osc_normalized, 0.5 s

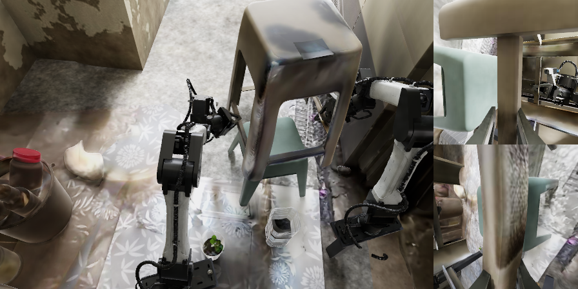R 391 -312 396, 31 56 -77, -8 -79 -61, 22. L 464 -14 402, 27 -86 -44, -2 -46 89, 25. Camera -163 238 1264, 53 -15 -84, -27 -96 0

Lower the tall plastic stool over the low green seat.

[0.001, -0.013, -0.003, 0.008, -0.003, -0.006, 1.00, 0.002, -0.001, -0.001, -0.005, 0.005, 0.003, 1.00]
